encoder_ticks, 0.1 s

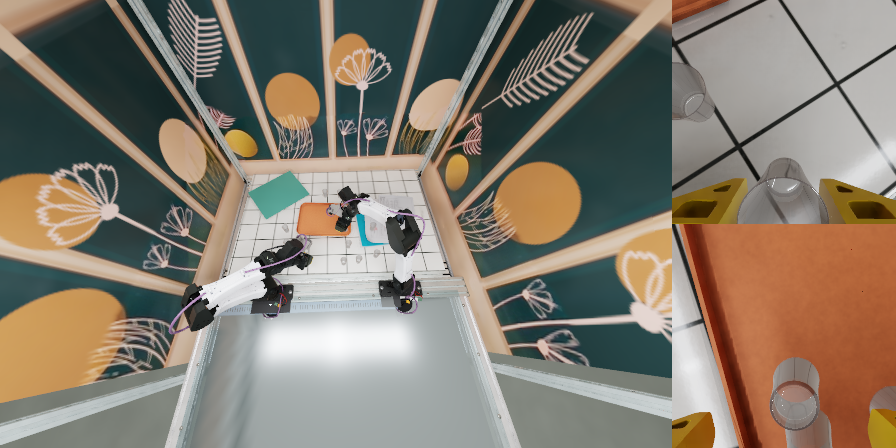R joints 35 111 83 -45 -18 -36, 332 -31 79, 7 42 -91, 95 -30 -6, 65. L joints -52 46 27 -36 -4 -19, 149 134 89, 42 -41 -81, -56 -82 13, 31. Camera -167 -11 946, 49 0 -87, -3 -100 -2
2449,3306,2991,1541,1840,1639,65,1462,2568,2360,1641,2001,1833,31

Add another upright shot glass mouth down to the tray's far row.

2408,3225,2932,1614,1702,1712,66,1570,2504,2388,1629,2162,1877,18
